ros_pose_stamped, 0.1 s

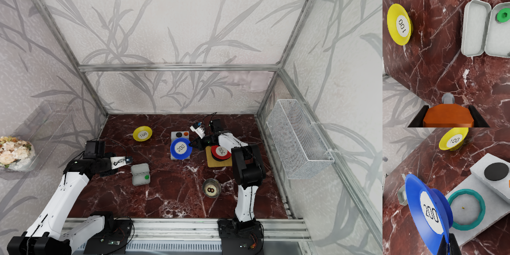R 402 -74 114, 11 85 -51, 77 -40 -50, 3. L 258 303 164, 49 1 -87, -85 -21 -48, 44. Camera -107 -85 905, 63 1 -78, 1 -100 -1
right_pose: {position: {x: 0.4019, y: -0.0736, z: 0.1136}, orientation: {x: -0.796, y: -0.348, z: -0.252, w: 0.426}}
right_gripper: {position: 0.0034}
left_pose: {position: {x: 0.2577, y: 0.3034, z: 0.1644}, orientation: {x: -0.754, y: 0.607, z: -0.194, w: 0.161}}
left_gripper: {position: 0.0437}

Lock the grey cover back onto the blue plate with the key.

right_pose: {position: {x: 0.4047, y: -0.0683, z: 0.1112}, orientation: {x: -0.839, y: -0.268, z: -0.159, w: 0.445}}
right_gripper: {position: 0.0000}
left_pose: {position: {x: 0.2579, y: 0.3034, z: 0.1645}, orientation: {x: -0.754, y: 0.607, z: -0.195, w: 0.162}}
left_gripper: {position: 0.0000}
